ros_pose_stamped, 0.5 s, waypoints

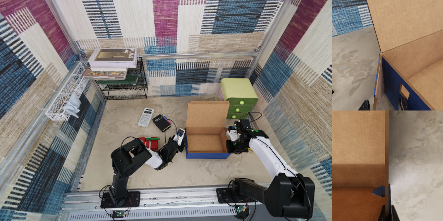R 214 -315 93, 17 5 -99, -3 -100 -5, 5. L 322 -45 80, 81 -52 -28, -55 -83 -6, 32. Camera -109 46 883, 63 0 -78, -3 -100 -3
right_pose: {position: {x: 0.2137, y: -0.3155, z: 0.0927}, orientation: {x: -0.996, y: 0.015, z: -0.082, w: 0.025}}
right_gripper: {position: 0.0049}
left_pose: {position: {x: 0.3223, y: -0.0454, z: 0.0802}, orientation: {x: 0.761, y: -0.246, z: 0.581, w: 0.152}}
left_gripper: {position: 0.0322}

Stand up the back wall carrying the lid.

right_pose: {position: {x: 0.2136, y: -0.3202, z: 0.0917}, orientation: {x: -0.997, y: -0.008, z: -0.082, w: 0.005}}
right_gripper: {position: 0.0000}
left_pose: {position: {x: 0.3228, y: -0.0462, z: 0.1257}, orientation: {x: 0.781, y: -0.225, z: 0.559, w: 0.164}}
left_gripper: {position: 0.0325}
